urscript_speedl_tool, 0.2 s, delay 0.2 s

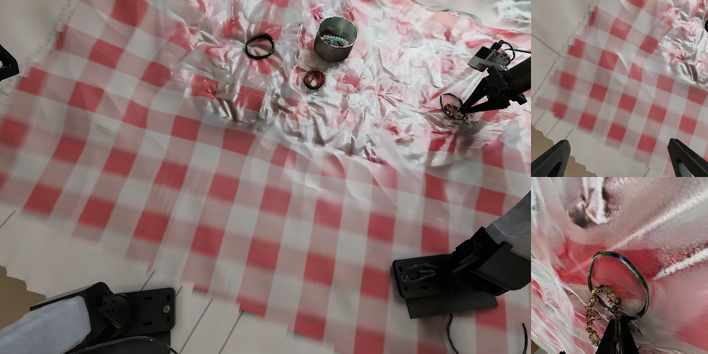R 511 520 364, -42 90 -11, 90 43 1, 4. L -302 237 197, -6 88 48, 99 1 11, 92. Camera 547, 6 94 33, 100 -6 0

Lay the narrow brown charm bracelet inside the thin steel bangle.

speedl(in_tool([0.002, 0.014, 0.029, 0.01, -0.03, 0.00]), a=5) # right
rq_move(255) # right
speedl(in_tool([0.000, 0.000, 0.000, 0.00, 0.00, 0.00]), a=5) # left
rq_move(0) # left
